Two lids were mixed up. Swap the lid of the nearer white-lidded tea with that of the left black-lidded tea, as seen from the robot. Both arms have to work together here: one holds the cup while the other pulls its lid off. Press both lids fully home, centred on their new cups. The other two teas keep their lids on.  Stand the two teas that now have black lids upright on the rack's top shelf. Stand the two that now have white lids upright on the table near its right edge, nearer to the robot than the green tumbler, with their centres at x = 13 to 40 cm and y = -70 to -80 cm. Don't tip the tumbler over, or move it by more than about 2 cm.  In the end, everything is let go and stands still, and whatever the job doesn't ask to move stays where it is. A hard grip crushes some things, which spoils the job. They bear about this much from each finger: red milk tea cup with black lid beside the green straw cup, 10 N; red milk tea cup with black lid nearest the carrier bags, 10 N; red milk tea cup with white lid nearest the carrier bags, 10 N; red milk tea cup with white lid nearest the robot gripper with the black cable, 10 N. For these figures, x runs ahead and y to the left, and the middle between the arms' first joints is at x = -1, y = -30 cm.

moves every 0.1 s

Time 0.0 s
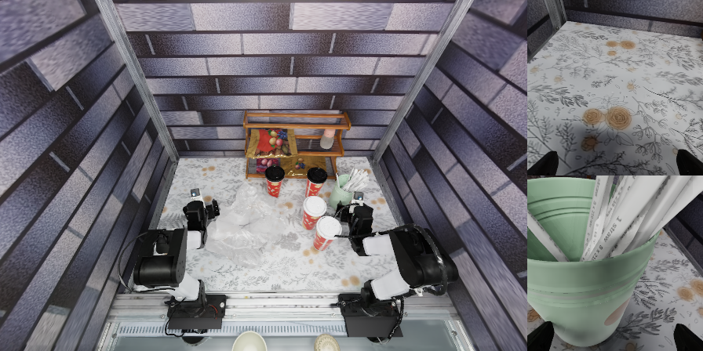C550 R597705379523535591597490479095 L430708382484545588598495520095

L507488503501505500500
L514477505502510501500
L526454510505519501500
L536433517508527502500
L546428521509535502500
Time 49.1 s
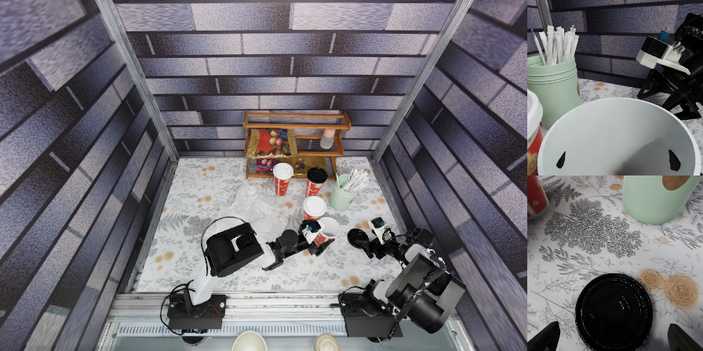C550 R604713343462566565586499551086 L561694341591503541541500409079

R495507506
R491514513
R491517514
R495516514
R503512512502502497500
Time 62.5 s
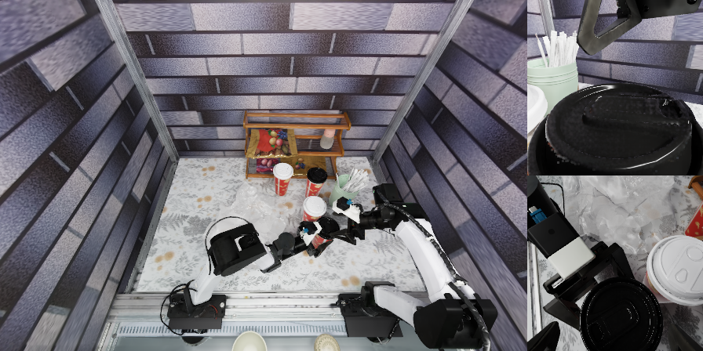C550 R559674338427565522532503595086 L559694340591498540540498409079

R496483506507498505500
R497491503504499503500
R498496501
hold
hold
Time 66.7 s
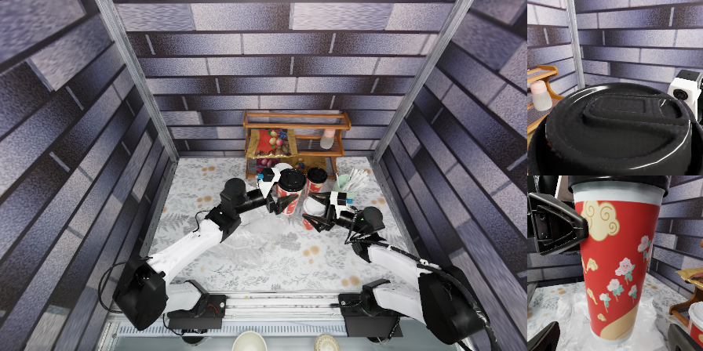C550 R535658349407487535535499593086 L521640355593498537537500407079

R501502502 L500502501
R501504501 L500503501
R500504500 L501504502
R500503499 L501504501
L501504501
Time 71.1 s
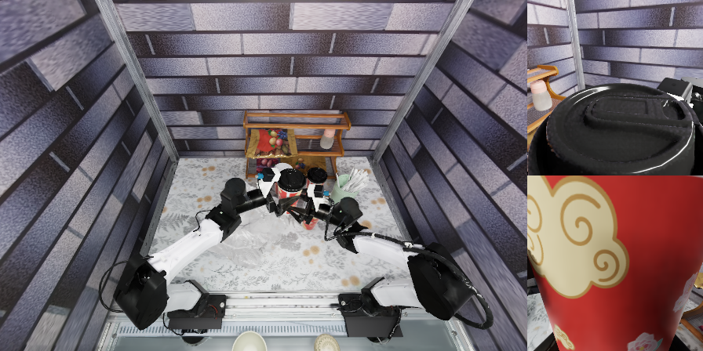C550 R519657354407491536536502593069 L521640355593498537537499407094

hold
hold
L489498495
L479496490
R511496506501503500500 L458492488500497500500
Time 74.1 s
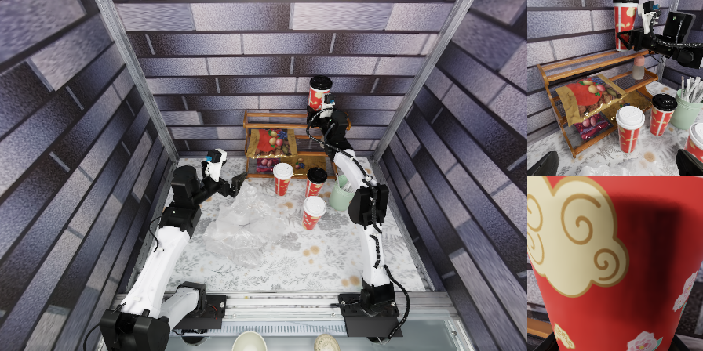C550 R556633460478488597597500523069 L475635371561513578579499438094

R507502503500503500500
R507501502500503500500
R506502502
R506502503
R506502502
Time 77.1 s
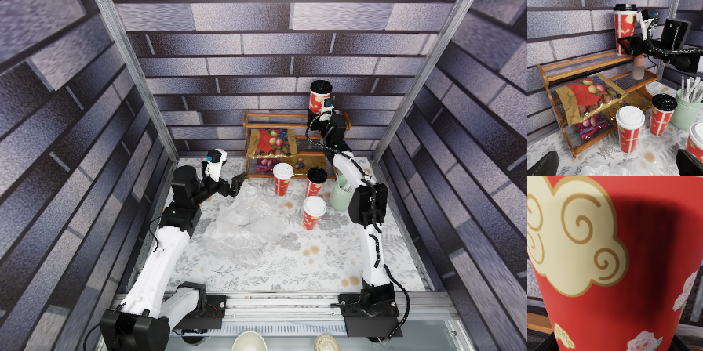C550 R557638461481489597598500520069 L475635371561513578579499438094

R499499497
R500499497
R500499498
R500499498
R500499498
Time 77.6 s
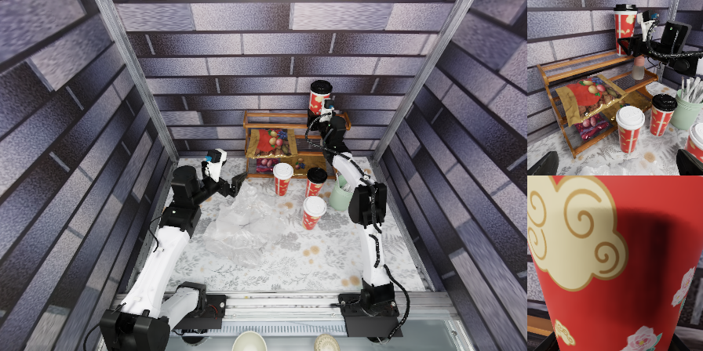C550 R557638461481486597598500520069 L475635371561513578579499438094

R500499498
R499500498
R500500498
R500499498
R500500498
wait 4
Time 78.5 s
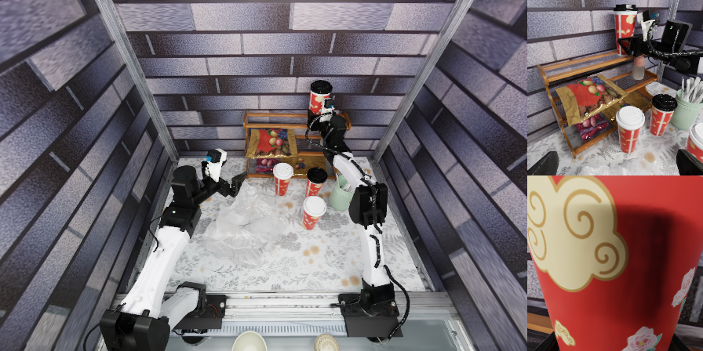C550 R558638461481488597598500520069 L475635371561513578579499438094

hold
hold
R500499500500500500517
R500499500501500500517
R500497500501500500510
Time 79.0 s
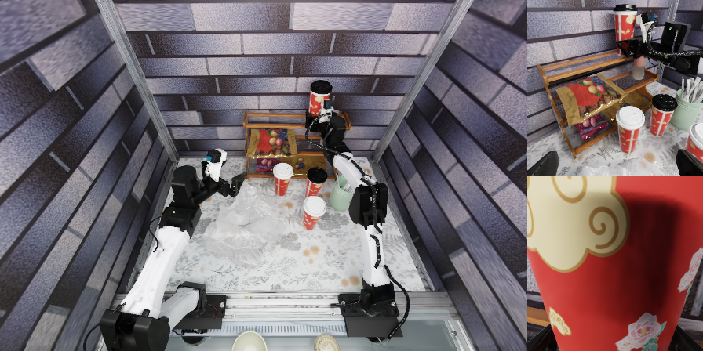C550 R557641461481491598598500520085 L475635371561513578579499438094

R500491499504500500500
R500489499504500501500
R500490499504500501500
R503484487504500501500
R505479475503500500500
R508474454
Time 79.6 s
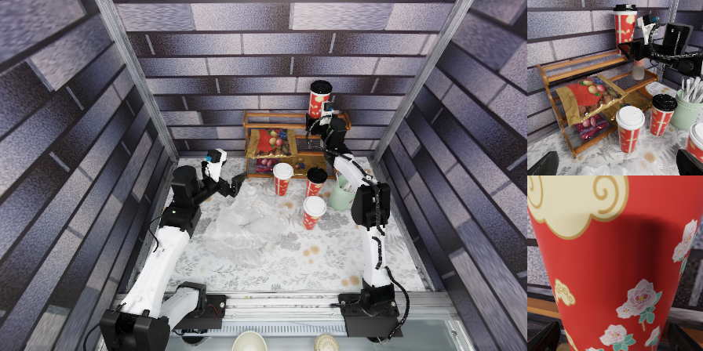C550 R558642457481494598598500519085 L475635371561513578579499438094

R509460438504499501500
R507465425504496501510
R504476420502493500510
R500497419498491499505
R497514421495489498500
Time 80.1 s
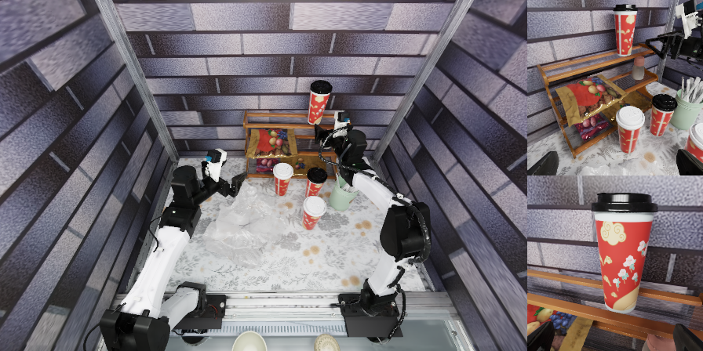C550 R562635426476496597597500524094 L475635371561513578579499438094

R495522422493488498500
R494525422492488497500
R494524422492488497500
R493527421491488496500
R492535421489487495500
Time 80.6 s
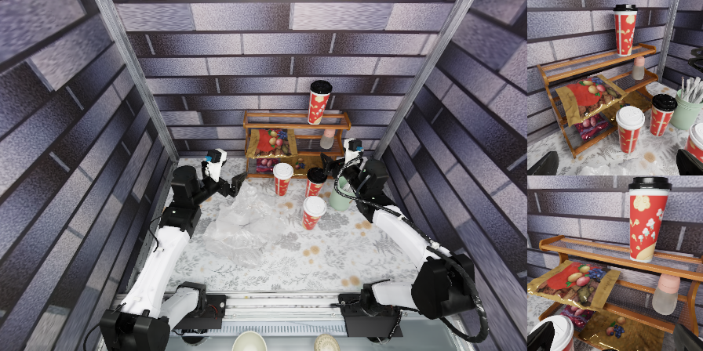C550 R563641392464503593593500536094 L475635371561513578579499438094

R491542422487487494500
R492552425486487493500
R493559427484487493500
R493572435483487492500
R493581442482488492500
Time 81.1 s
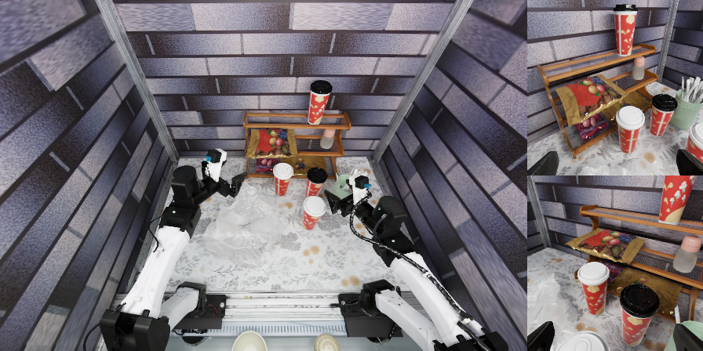C550 R562655361453514587588498548094 L475635371561513578579499438094

R493591456482489491500
R494594466482490491500
R495582478485492492500
R496571485488493494500
R497549491493495496500
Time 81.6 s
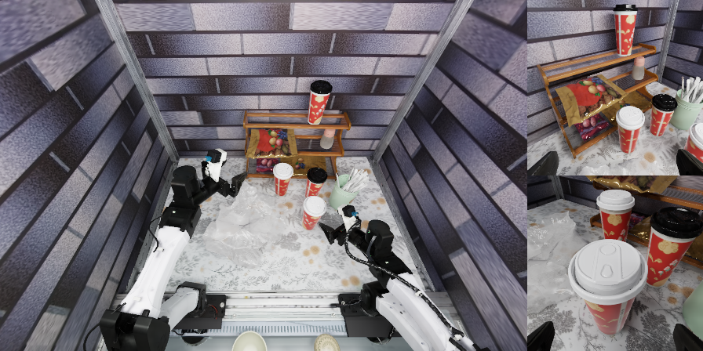C550 R561686349447534578583500556094 L475635371561513578579499438094

R496534495496496497500
R497517499499497498500
R497507501
R498503501
R497504500
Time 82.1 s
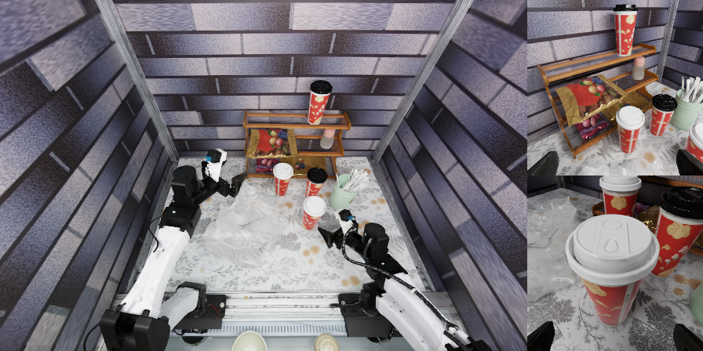C550 R561691349447536577582499557094 L475635371561513578579499438094

R498505499
R498506499
R499506499
R499505499
R499502499
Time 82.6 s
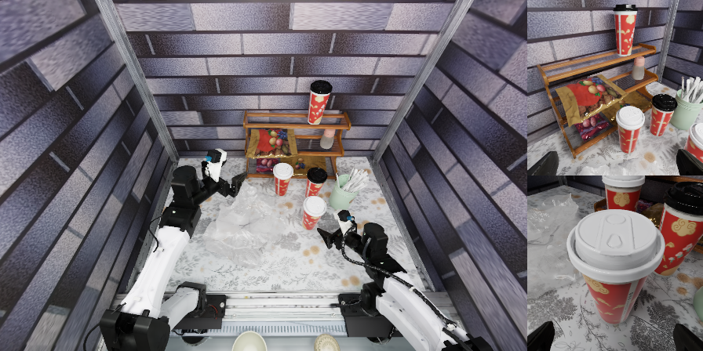C550 R561693349446537575581500558094 L475635371561513578579499438094

hold
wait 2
R494504509
R488508518
R481513527
R479510534502502501500
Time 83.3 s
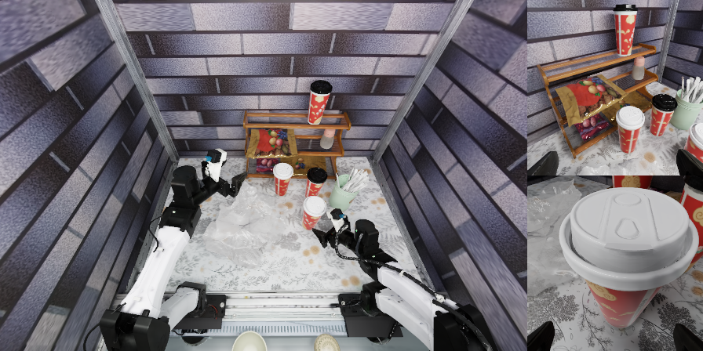C550 R556701352444543570579502562094 L475635371561513578579499438094

R481497536506504502500
R483484538510505504500
R485472538512505505500
R486472535511504505500
R492478525508504503500
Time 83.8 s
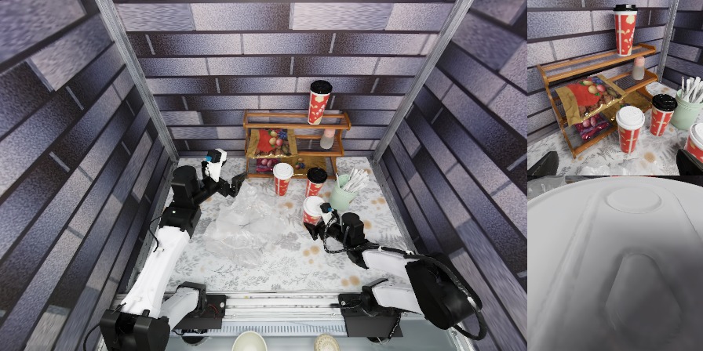C550 R550703361444541572579501561094 L475635371561513578579499438094

R495483516506503503500
R498486511504503502500
R499489509503503502500
R499491508502503501500
R499491508502503501500
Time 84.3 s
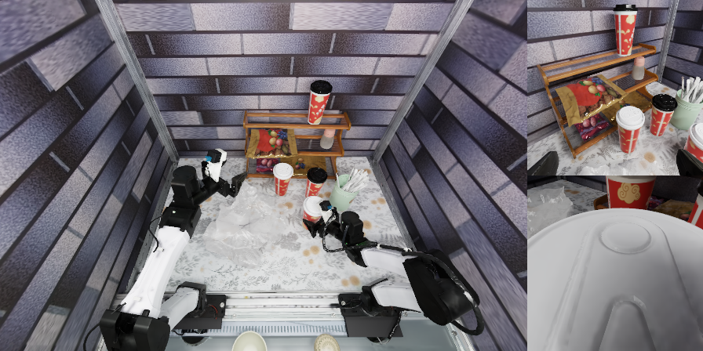C550 R549701363445538574580500560094 L475635371561513578579499438094

R499493507501502501495
R500495505500501501495
R500499502500501500495
R500501500499500500495
R501502499499500500495
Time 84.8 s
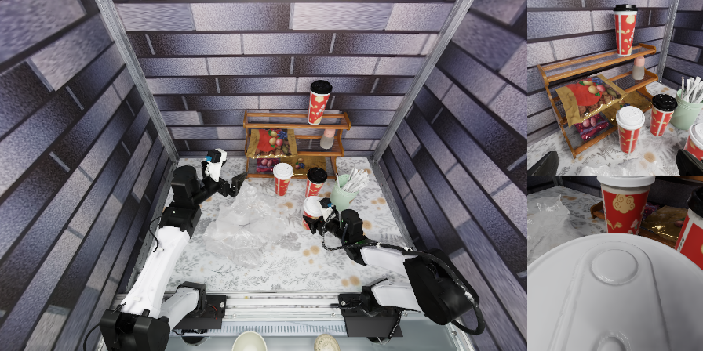C550 R549699365446537575581500559086 L475635371561513578579499438094

R500502499499500500495
R500502499499500500495
R500502499499500500495
R500502499500500499495
R500502499500500499495
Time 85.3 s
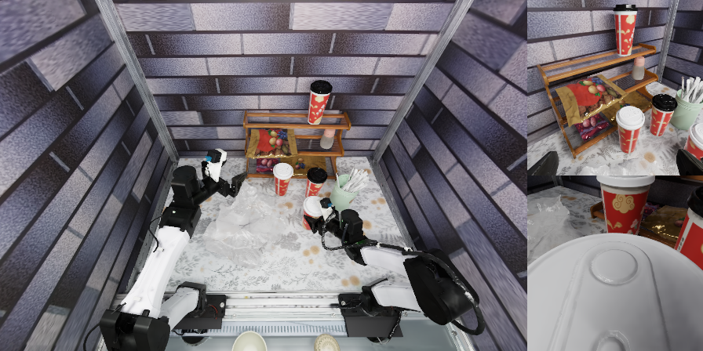C550 R549699365446537575581500558079 L475635371561513578579499438094

R500502499500500499495
R500502499500500499495
R500502499500500499495
R500502499500499499509
R500502499
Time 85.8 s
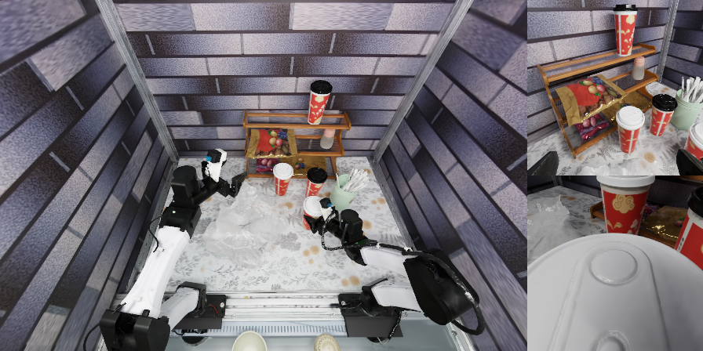C550 R549699365446537576581500558078 L475635371561513578579499438094

hold
hold
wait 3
R501502500
R501502500
R501502500
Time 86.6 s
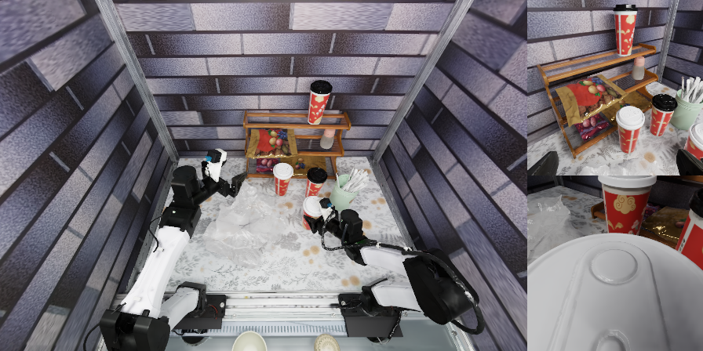C550 R549699365445536575581499559078 L475635371561513578579499438094

R501502499
hold
R501502499
R501490498
R502478497
R506467495499502501500
R508456496501503502500
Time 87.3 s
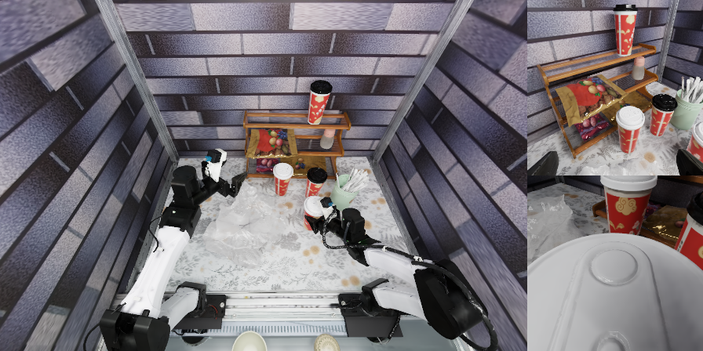C550 R549694363446538575581499559078 L475635371561513578579499438094

R523463495502507502500
R536476492501512502500
R556488487501518502500
R568494481501521503500
R576500480501524503500
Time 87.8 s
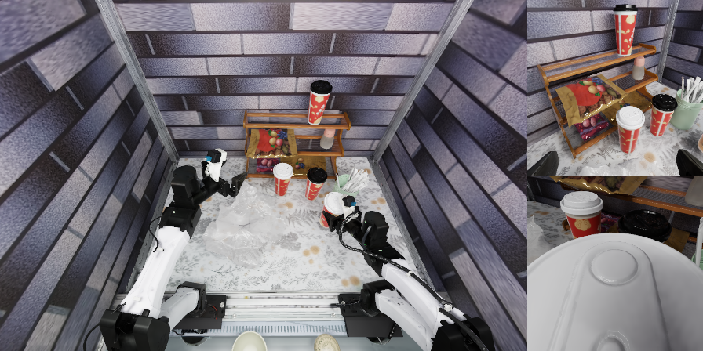C550 R570684360463532587592498540078 L475635371561513578579499438094

R576502481501524503500
R573504487500522503500
R572505493500521503500
R568504506501521502500
R564501518504521501500
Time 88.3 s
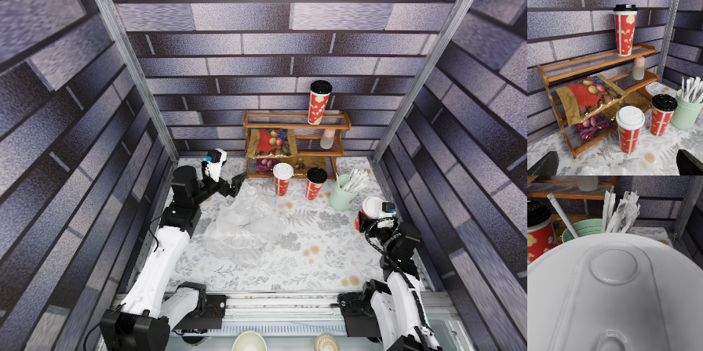C550 R605687357499534594600500500078 L475635371561513578579499438094

R558496535506521500500
R559486546510523497500
R555472552513524495500
R552459554517524493500
R541459545517521493500
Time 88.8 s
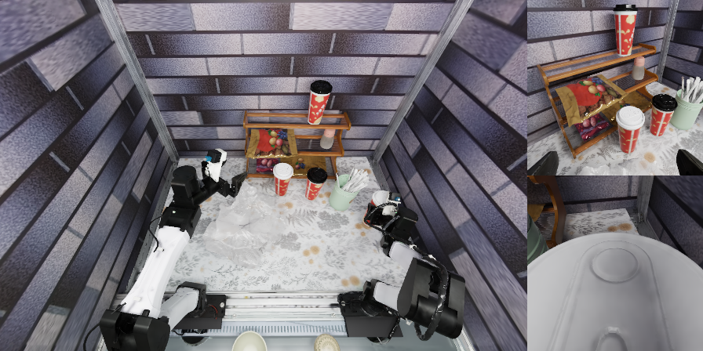C550 R623696372521541589597500477078 L475635371561513578579499438094

R531470534514518495500
R521481519511513497500
R514488511509509498500
R509492506508506499500
R505496504506504500500
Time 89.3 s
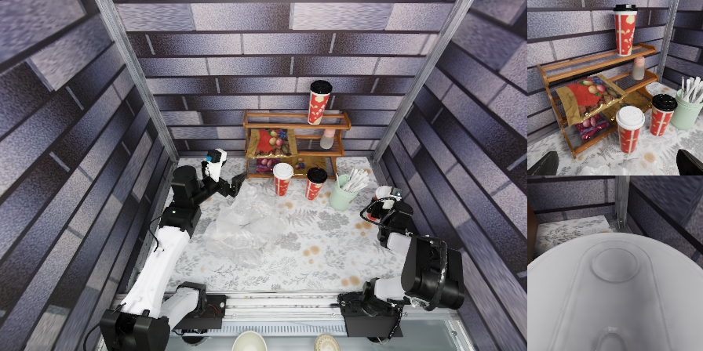C550 R628698377532539586594498466078 L475635371561513578579499438094

R502500502505503501500
R500504500504502501500
R500503499503502501500
R500502499502502501500
R499503498
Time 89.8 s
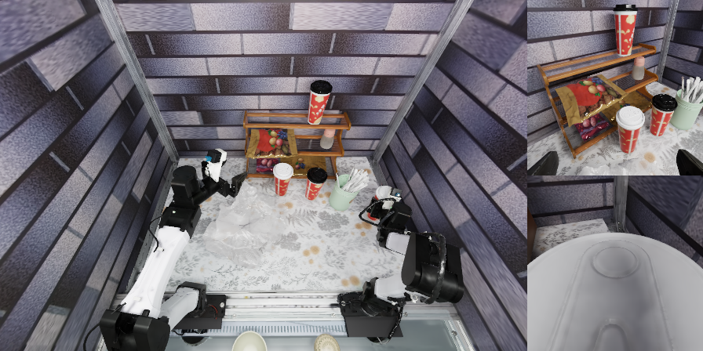C550 R629698378533537587594498466078 L475635371561513578579499438094

R499503498
R499503498
R499503497
R499503498
R499503498
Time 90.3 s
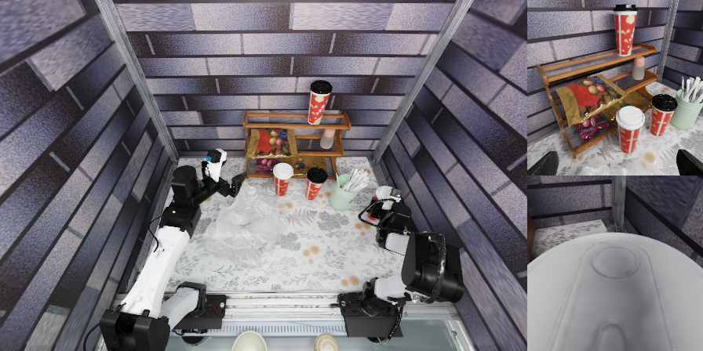C550 R629698377534536587593499464078 L475635371561513578579499438094

R499503499
R499503499
R499502499
R499502499
R499502499
R499502499
R499502500
R499502500
R499502500
R499502499
R499502499499500501517
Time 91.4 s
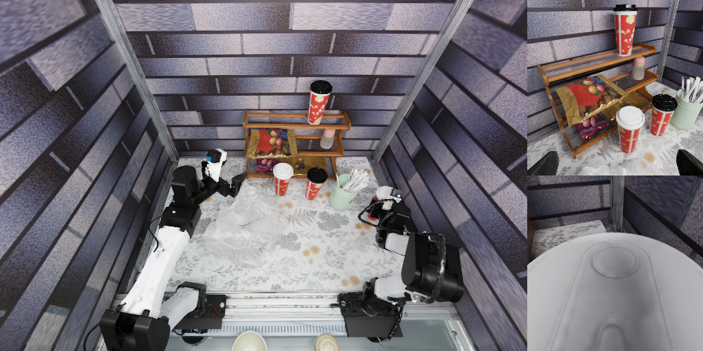C550 R629699377534536587593500463082 L475635371561513578579499438094

R500502499499500501517
R500499501501500500510
R502491504504500499500
R502488505505500498500
R502487505505500498500
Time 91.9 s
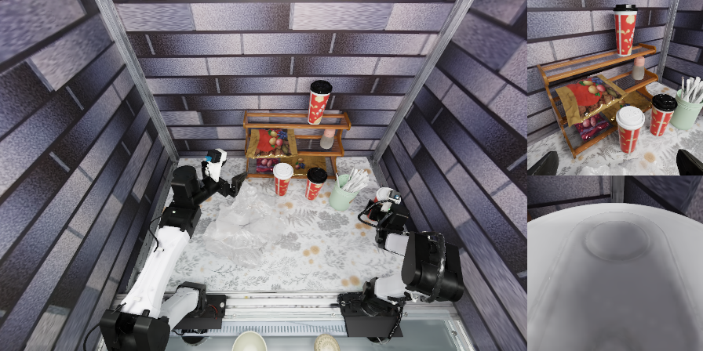C550 R628702376534540585593500463094 L475635371561513578579499438094

R497486493505500498500
R492487480504500498500
R484487467503499499500
R479487461
R465493470499497500500
